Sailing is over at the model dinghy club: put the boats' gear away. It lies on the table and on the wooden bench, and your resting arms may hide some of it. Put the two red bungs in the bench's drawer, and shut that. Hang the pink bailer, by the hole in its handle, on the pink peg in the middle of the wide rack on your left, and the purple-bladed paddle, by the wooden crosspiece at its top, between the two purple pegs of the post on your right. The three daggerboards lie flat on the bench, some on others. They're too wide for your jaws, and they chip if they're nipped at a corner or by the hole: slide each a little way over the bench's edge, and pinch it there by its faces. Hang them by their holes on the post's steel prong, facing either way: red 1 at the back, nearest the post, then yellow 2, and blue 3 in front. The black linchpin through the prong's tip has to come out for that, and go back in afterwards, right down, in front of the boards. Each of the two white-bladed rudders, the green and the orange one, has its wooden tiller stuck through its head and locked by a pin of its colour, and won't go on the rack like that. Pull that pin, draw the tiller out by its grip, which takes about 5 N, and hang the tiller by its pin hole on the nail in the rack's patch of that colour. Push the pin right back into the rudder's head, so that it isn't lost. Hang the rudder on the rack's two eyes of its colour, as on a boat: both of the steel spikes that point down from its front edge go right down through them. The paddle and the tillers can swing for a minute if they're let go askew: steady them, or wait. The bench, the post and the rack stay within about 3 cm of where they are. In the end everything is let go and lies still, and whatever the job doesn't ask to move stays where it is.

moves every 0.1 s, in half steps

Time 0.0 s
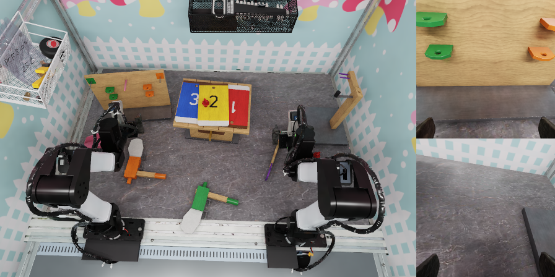C561 R577710382508538592598481499097 L422708392499536593600493504096

R498502498494500502500
R498504496490500504500
R496504490478502509500
R494498490471502515500
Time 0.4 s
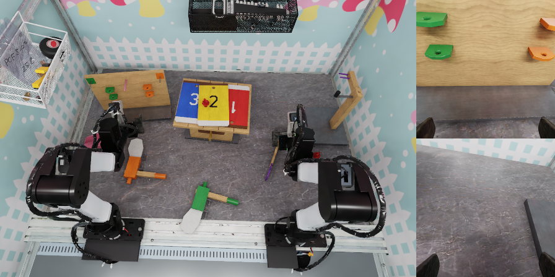C561 R577712380508545589598483500097 L422708392499536593600493504096

R489496488461504520500
R489510480451506522500
R485528469443506525500
R486536461437508525500
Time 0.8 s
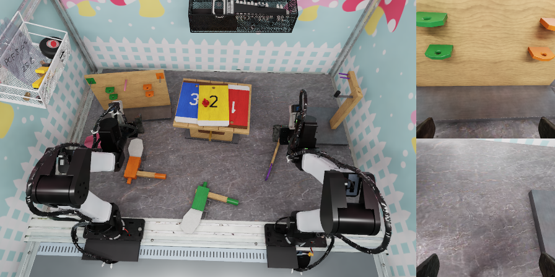C561 R576710380506561579600491499097 L422708392499536593600493504096

R484536457437508525500
R484530457437510525500
R484536453437512523500
R482538449435512523500
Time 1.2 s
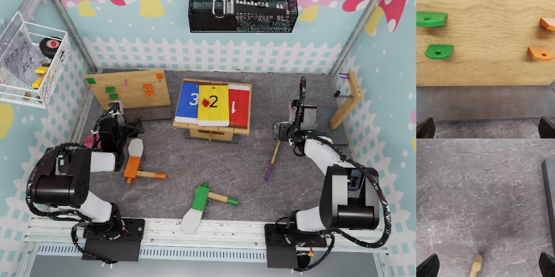C561 R575712377502580560600500496097 L422708392499536593600493504096

R484534447435514523500
R484528449437516521500
R484524449437516519500
R482522447437518519500
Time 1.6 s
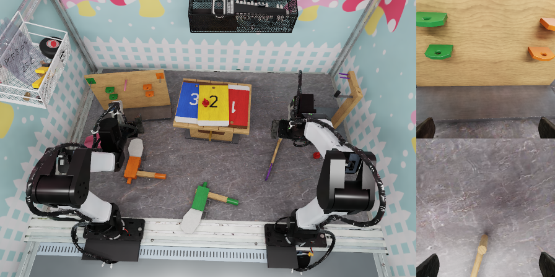C561 R573715374498593537599506488097 L422708392499536593600493504096

R483520445437518517500
R483518443437520517500
R483516443437520515500
R483514443435520513500
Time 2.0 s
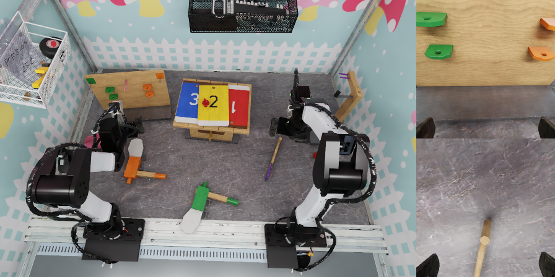C561 R572717371494599512597508478097 L422708392499536593600493504096

R479510439435520513477
R477508435436520511477
R479502439448516508488
R477498443456514506466
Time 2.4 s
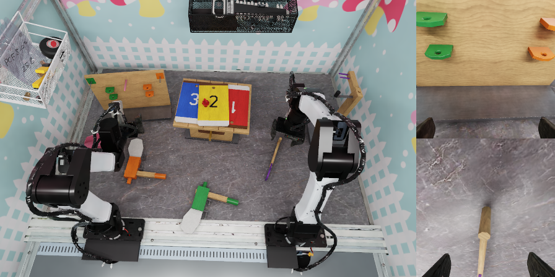C561 R570720368491599490595506468067 L422708392499536593600493504096

R476496449464510504466
R476496455466510504482
R476496457468510503500
R480496461472508503500
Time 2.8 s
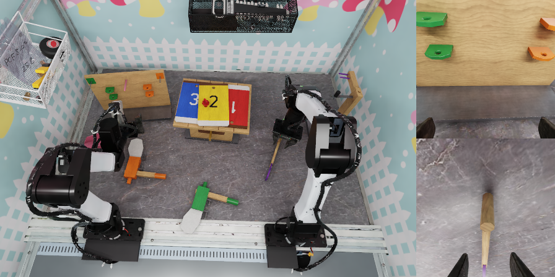C561 R568720365489598481593503464041 L422708392499536593600493504096

R482494463474506503494
R482494465474506503494
R485494471478506503500
R489494472480504503500
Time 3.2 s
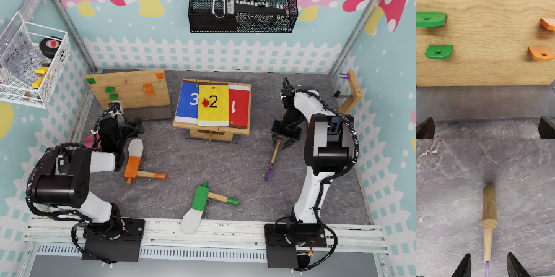C561 R566720363488596476593502462036 L422708392499536593600493504096

R491492472482502503500
R491492474484502501500
R491492476484502501500
R491492476486502501500
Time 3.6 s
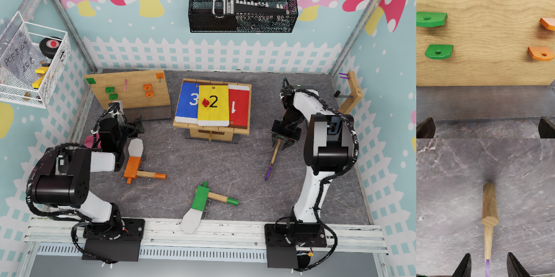C561 R566720363488596475592501462036 L422708392499536593600493504096

R493492476486502501500
R493492476486500503500
R493494476486500503500
R493494476486500503500
R493494476486500503500
R493494476486500503500
R495494476486500501500
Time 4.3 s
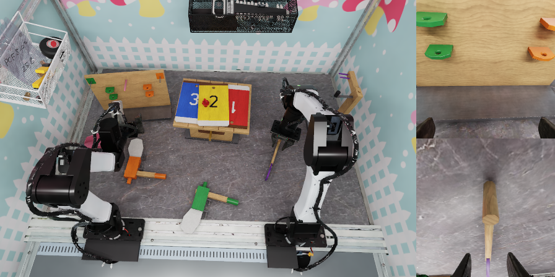C561 R566720362488596474592501461036 L422708392499536593600493504096

R495494478488500501500
R495494484490500500500
R495494488492500500500
R498496490492500500500
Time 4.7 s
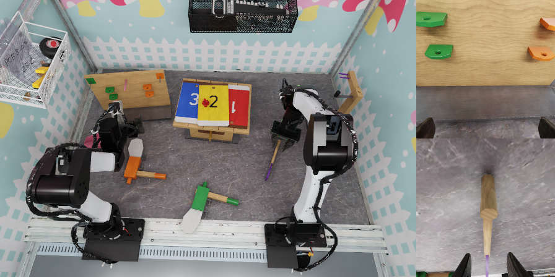C561 R566720361488595472592501461036 L422708392499536593600493504096

R498496490494500500500
R498496490494500500500
R497496488494500500500
R497496488494500500500
R498496490494500500500
R497496488494500500500
R498496490494500500500
R498496490494500500500
R495502486494502500500
R493508484494502500500
R491520476492502502500
R489532470492502502500
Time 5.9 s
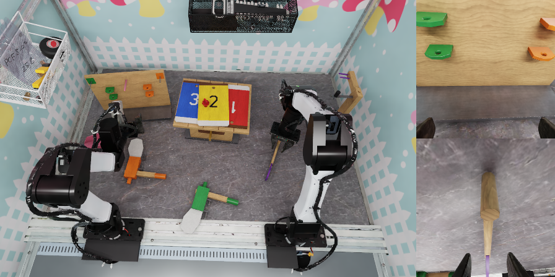C561 R565721360487595470592500461036 L422708392499536593600493504096

R489540470494502502494
R487542477496502500494
R489538484500502500494
R492534490
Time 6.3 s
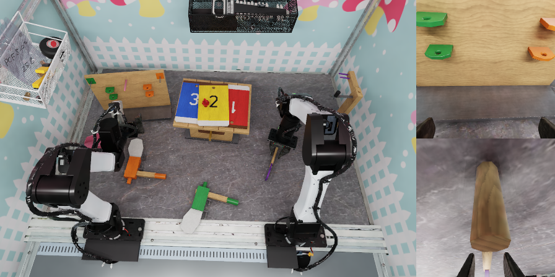C561 R564727356487594468592500461028 L422708392499536593600493504096

R494526492
R496518494
R498512492
R500508490
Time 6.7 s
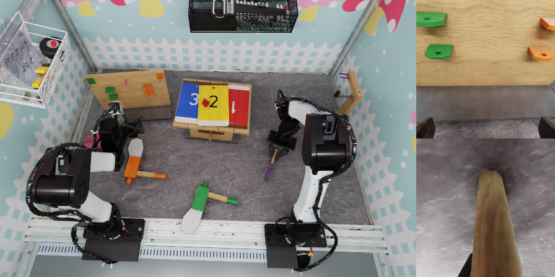C561 R564729356487595470592501461028 L422708392499536593600493504096

R505506486496502500494
R509504486496502500494
R513506483496502500495
R515504483
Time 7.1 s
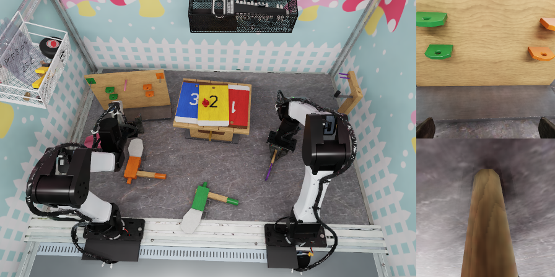C561 R564730356487594470592500460021 L422708392499536593600493504096

R519506483
R521504483
R521504485
R519504485
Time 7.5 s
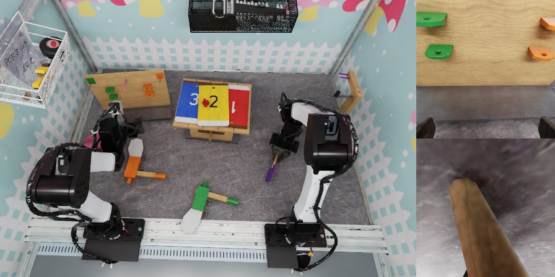C561 R566731354486594469591500459021 L422708392499536593600493504096

R515502487
R514500489
R512498491
R510498492
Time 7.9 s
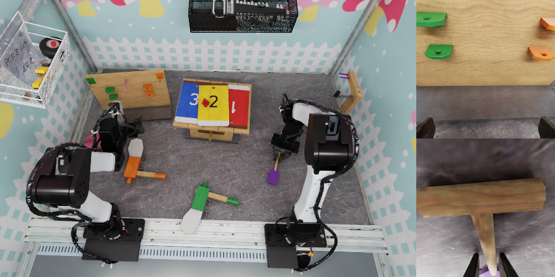C561 R567731354485594469591501460021 L422708392499536593600493504096

R510498492
R510498492
R510498492
R510498492
R510498492
R508498494
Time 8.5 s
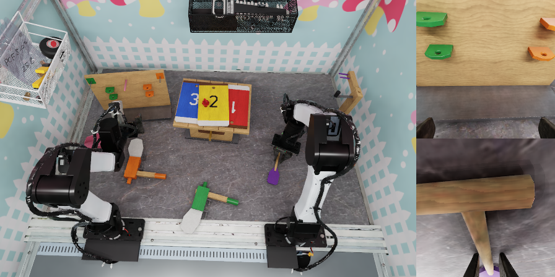C561 R567731353485594469591501460021 L422708392499536593600493504096

R504498496
hold
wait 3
R498498504500494498500
R496498506502490498500
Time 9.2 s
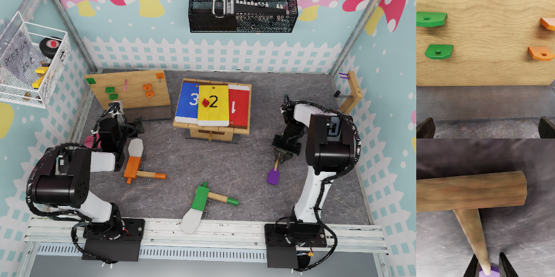C561 R568731353486594468592501460021 L422708392499536593600493504096

R494496506502488498500
R494496508502486498500
R494496508502490498480
R494496510502492498480
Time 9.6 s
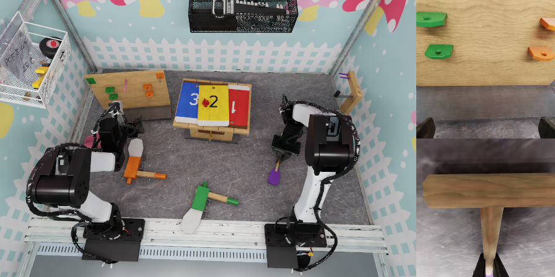C561 R568731352488594468594499465008 L422708392499536593600493504096

R494496510502496500493
R494496510502496500493
R494496510502498500493
R494496510
R494496510
R494496510
R494496510
R494496510
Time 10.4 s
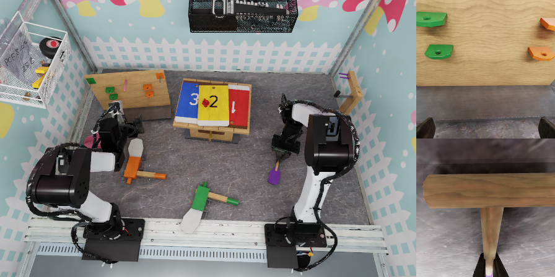C561 R568731353489594469594499466008 L422708392499536593600493504096

R496498506
hold
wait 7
R500492498
R500482498
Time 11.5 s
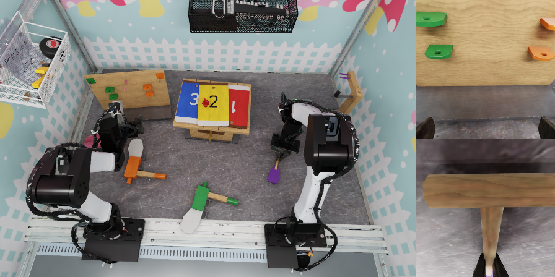C561 R568730354490595469594499466008 L422708392499536593600493504096

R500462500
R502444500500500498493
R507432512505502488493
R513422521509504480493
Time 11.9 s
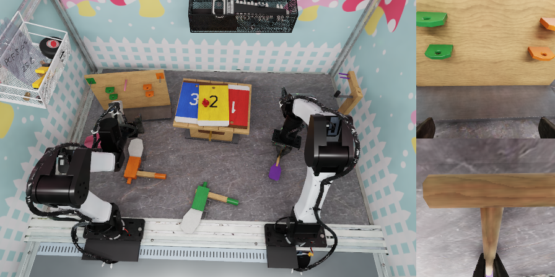C561 R568724356491595470594498466008 L422708392499536593600493504096

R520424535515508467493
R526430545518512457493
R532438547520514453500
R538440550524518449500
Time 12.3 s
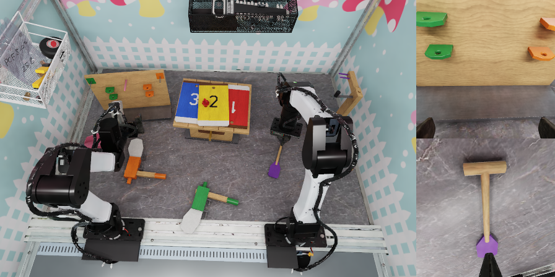C561 R570715365507598479592485463000 L422708392499536593600493504096

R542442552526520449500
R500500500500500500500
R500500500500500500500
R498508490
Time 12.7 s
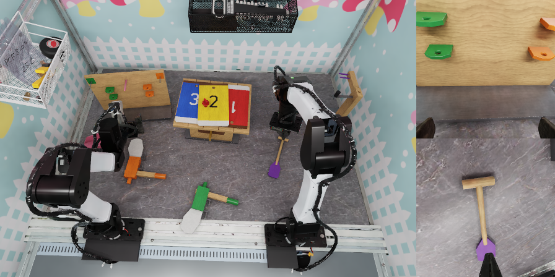C561 R570711368515597483589480460000 L422708392499536593600493504096

hold
R504500504
R502500502
R500500500
R500500500500500500500
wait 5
R502506500498500504514
R502512496496500510509
R500528490489498521522
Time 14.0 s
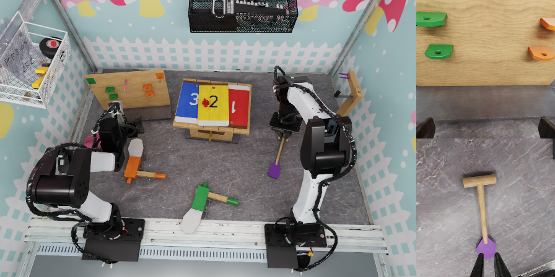C561 R570712367513598483590481461014 L422708392499536593600493504096

R499538486485498527514
R499542484483496527509
R495540482485496527510
R493534482487496525510
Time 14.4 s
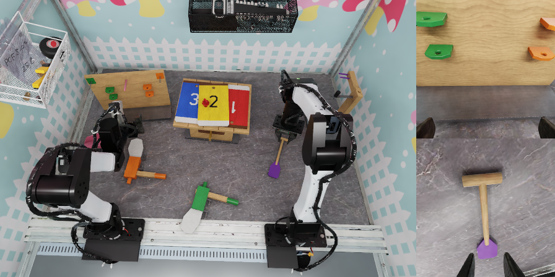C561 R571716366502597477592489462032 L422708392499536593600493504096

R493532482487496521505
R495532484489496519500
R495530484489496519500
R495528482489498519500
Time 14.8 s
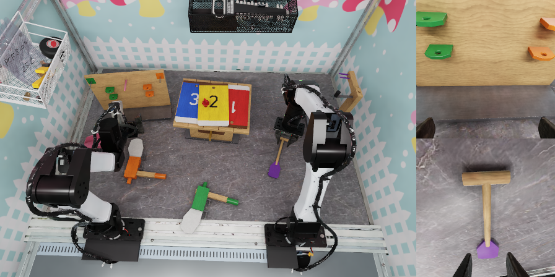C561 R571719365495596472593495464034 L422708392499536593600493504096

R497526484489498517500
R495522484491498512500
R495516486492498508500
R495510488494500506500
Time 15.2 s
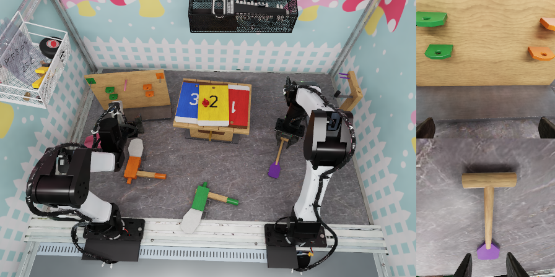C561 R571721365491595471594498465034 L422708392499536593600493504096

R497510488494500504500
R497510488494500504500
R497510488494500504500
R497510488494500504500
R499510488494502504500
R499510488494502504500
R499510488494502504500
R499510488494500502500
R497510486494500502500
R497510488
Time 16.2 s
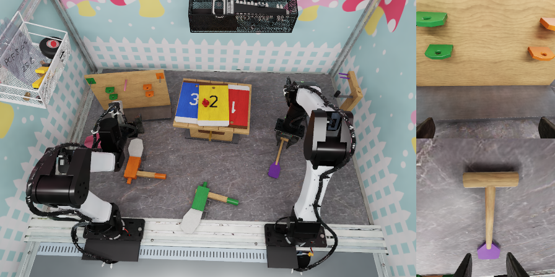C561 R571721364490595470594499465034 L422708392499536593600493504096

R497508488
R498508490
R498508490
R500508490
R500508490
R498508490
R498508490
R498508490
R498508490
R498508490
R500506494
